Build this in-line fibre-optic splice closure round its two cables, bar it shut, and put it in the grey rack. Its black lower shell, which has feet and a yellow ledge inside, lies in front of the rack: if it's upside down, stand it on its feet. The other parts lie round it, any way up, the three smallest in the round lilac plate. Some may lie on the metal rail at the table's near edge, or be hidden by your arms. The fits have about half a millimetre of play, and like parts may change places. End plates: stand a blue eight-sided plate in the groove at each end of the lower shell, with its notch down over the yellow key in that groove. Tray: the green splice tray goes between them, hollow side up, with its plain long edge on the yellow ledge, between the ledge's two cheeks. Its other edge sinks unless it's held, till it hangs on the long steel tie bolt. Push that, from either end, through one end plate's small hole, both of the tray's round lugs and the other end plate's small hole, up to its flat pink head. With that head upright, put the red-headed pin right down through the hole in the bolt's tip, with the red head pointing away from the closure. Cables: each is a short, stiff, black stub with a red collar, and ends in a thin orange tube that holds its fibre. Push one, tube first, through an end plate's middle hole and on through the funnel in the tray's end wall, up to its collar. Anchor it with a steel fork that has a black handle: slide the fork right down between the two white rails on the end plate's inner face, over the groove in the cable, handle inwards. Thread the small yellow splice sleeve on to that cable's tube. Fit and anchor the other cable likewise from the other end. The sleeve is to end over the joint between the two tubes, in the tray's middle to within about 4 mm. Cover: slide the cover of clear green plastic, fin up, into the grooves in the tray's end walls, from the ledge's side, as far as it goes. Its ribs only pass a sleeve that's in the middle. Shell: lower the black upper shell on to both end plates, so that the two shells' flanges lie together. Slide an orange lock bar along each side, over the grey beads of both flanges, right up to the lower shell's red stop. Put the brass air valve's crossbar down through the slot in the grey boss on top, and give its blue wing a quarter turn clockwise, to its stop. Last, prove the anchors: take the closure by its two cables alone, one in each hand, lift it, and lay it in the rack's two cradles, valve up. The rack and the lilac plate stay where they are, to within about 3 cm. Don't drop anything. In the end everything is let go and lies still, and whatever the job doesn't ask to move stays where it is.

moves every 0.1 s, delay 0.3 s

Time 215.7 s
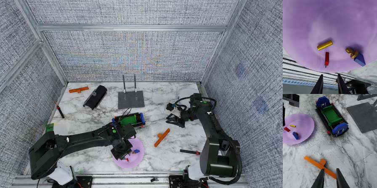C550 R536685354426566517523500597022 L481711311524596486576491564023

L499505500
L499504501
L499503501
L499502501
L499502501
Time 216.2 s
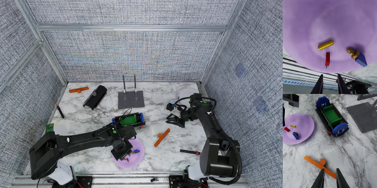C550 R536685354426566517523500597022 L481711311523596486576491565023

hold
L500502500500505501491
L500503499500509501491
L500503499501512501494
L501500498501513500500
L501498498501512500500
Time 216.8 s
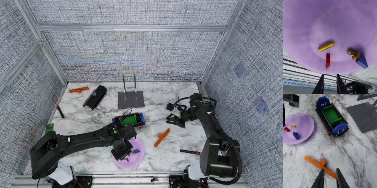C550 R536685354426566517523500597022 L481712311522597486576492564017

L502497498501511500500
L502497499500508500500
L503496500500506500500
L502495501500504499500
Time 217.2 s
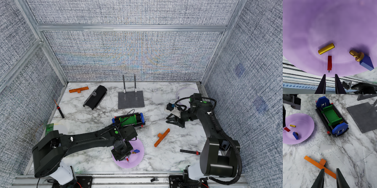C550 R536685354426566517523500597022 L481714310519597485582493556014

L502495501500503499500
L502495501
L502495501
L502495501
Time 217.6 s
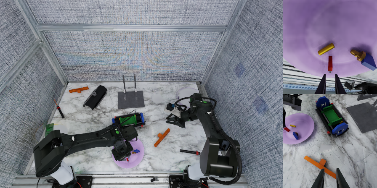C550 R536685354426566517523500597022 L481714310518597484585493553014

L502495501
L502495501
L502495501
L501497501
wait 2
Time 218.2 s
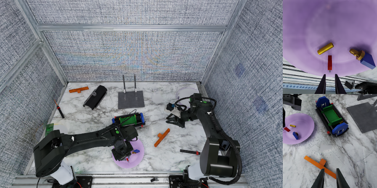C550 R536685354426566517523500597022 L481714310518597484585492552014

hold
L500505500
L501510500
L501516499
L501521499
L500523498
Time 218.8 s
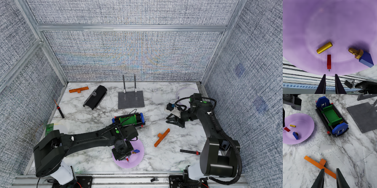C550 R536685354426566517523500597022 L481713310518597484586492551014

L501521499
L502517499
L502515499
L501511499
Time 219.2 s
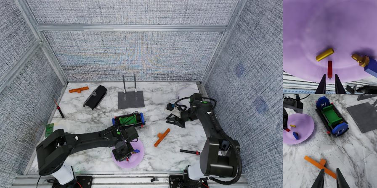C550 R536685354426566517523500597022 L481718310518597484586493551014

L500508498
L500506498
L499506498
L498506497
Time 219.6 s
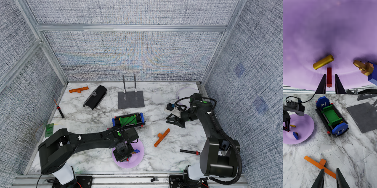C550 R536685354426566517523500597022 L482721311518597484586492551014

L498506497
L498506497
L498506497
L498506497
L499505497
L500503499
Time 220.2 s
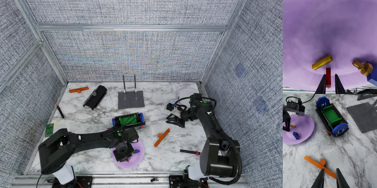C550 R536685354426566517523500597022 L482721311519597484586492551014

hold
hold
hold
L499500500499500500486
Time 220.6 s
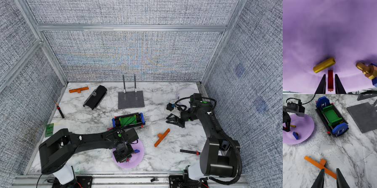C550 R536685354426566517523500597022 L482722310518597484586492550014

L499500500499500500486
L499500499499500500494
L500500499500499500494
L500500499500499500494
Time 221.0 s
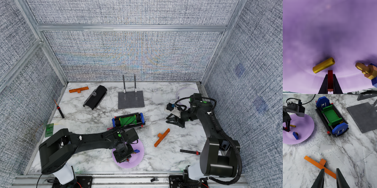C550 R536685354426566517523500597022 L482722310519597484586492550007

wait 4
L499490500
L499479500
L504464506504508497493
L510449514509515493493
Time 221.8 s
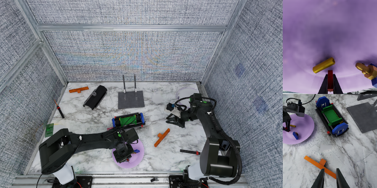C550 R536685354426566517523500597022 L482722310519597484586492551008

L518446523517526487494
L518452528522534486494
L517464529525539487494
L518471532528541488494
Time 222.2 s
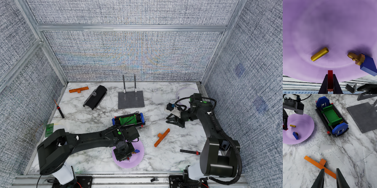C550 R536685354426566517523500597022 L484715311521597485589488545007

L521474536531541487494
L526474540534541486494
L531473543537541486494
L533474544539541486493
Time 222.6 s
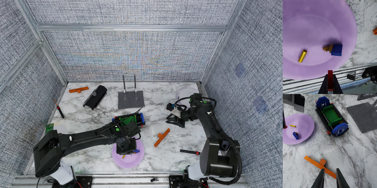C550 R536685354426566517523500597022 L488708317527596494596473507007

L534477546541540488493
L534482547542539489493
L534491547542536492493
L534499547542534494493
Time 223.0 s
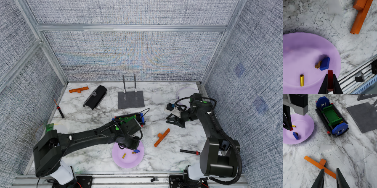C550 R536685354426566517523500597022 L495705325538592508587468462008

L535509547537528496493
L534514547533522496493
L529514540524514495493
L523514533517508494493
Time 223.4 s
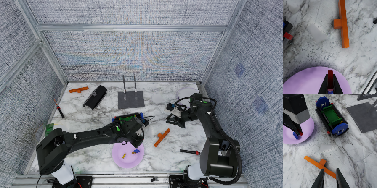C550 R536685354426566517523500597022 L503707334548585522565482426008

L517508525512504494493
L514503521510502494493
L510499517508501494493
L509497516507500494493
